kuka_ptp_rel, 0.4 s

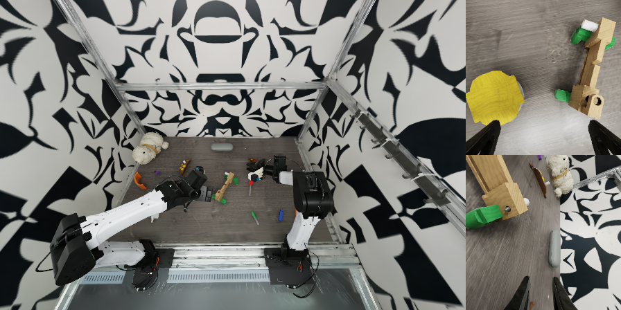R joints 0 111 54 19 -59 -101, 426 -158 98, 40 86 -30, 46 10 88, 23. L joints -47 81 57 -36 -14 -32, 262 89 129, 49 -16 -86, -19 -98 8, 91. Camera -54 -57 801, 63 -1 -78, -1 -100 1

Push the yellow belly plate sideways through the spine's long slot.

R: PTP_REL {A1 0.07, A2 -0.15, A3 0.06, A4 -0.17, A5 0.28, A6 -0.05}
R: GRIP(22.5)
L: PTP_REL {A1 -4.33, A2 -1.85, A3 -9.08, A4 5.18, A5 -12.56, A6 -11.08}
L: GRIP(91.6)
